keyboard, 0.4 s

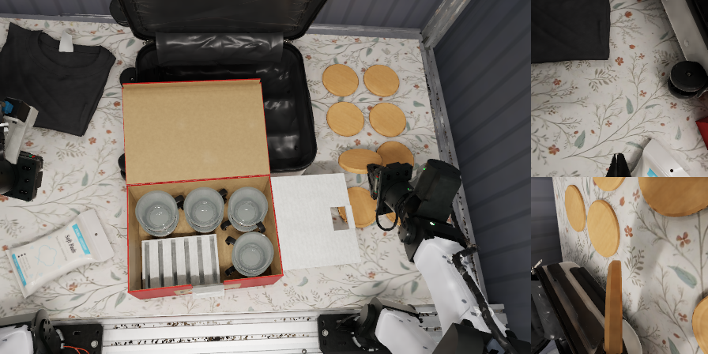R 320 783 330, -22 61 76, 16 79 -59, 7. L -311 704 278, 13 83 55, 98 -1 -22, 0. Camera 886, 11 93 36, 99 -12 0

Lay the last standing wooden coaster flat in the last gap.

R> d11 f33 w12 i2 q1 j3 x7
